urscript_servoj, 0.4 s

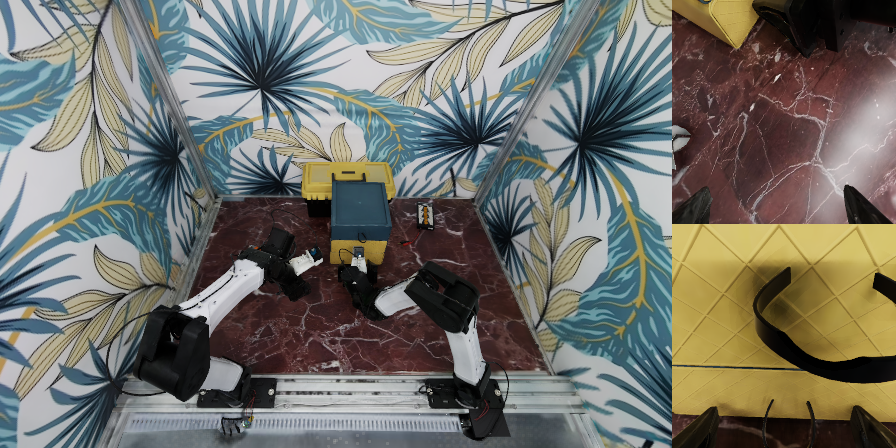R joints 49 120 52 38 45 20, 389 -26 37, 93 2 -38, 3 -100 2, 83. L joints -21 79 54 -41 15 34, 280 150 107, 27 -38 -88, -85 -52 -3, 82. Camera -131 63 877, 64 -2 -77, 0 -100 2
servoj([0.8635, 2.0904, 0.8997, 0.6712, 0.7774, 0.3527]) # right
rq_move(28) # right
servoj([-0.3663, 1.3808, 0.9485, -0.7113, 0.2612, 0.5951]) # left
rq_move(31) # left

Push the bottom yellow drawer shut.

servoj([0.8518, 2.0895, 0.8912, 0.7057, 0.7984, 0.3452]) # right
rq_move(31) # right
rq_move(33) # left
